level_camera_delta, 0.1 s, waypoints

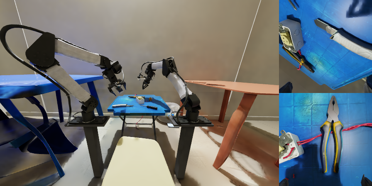R 42 169 862, -50 87 2, 5 1 100, 88. L -158 154 620, 28 88 39, -82 43 -37, 88. Camera 301, 0 26 97, 100 0 0

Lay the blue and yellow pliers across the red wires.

R499505499500500499501 L500499500500500500501
